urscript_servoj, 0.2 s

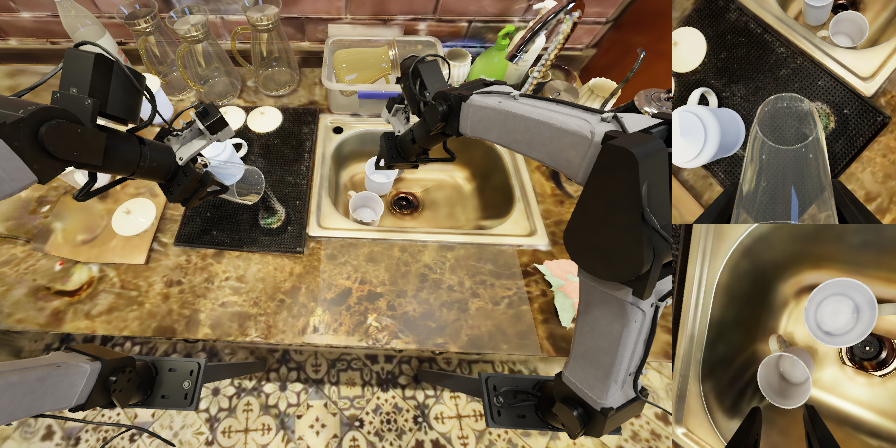R joints 26 129 104 -42 -14 13, 455 -86 217, 22 38 -90, 29 -90 -31, 31. L joints -12 82 66 -45 14 35, 335 238 329, 40 -33 -86, -76 -64 -11, 63. Camera 56 0 734, 43 3 -90, 4 -100 -2
servoj([0.4451, 2.2583, 1.8073, -0.7264, -0.2463, 0.2267]) # right
rq_move(168) # right
servoj([-0.2181, 1.4388, 1.1537, -0.7807, 0.2528, 0.6189]) # left
rq_move(82) # left

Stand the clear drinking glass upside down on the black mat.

servoj([0.4836, 2.4214, 2.0568, -1.0044, -0.1102, 0.1626]) # right
rq_move(166) # right
servoj([-0.1754, 1.5535, 1.4222, -1.1728, 0.1667, 0.7866]) # left
rq_move(193) # left
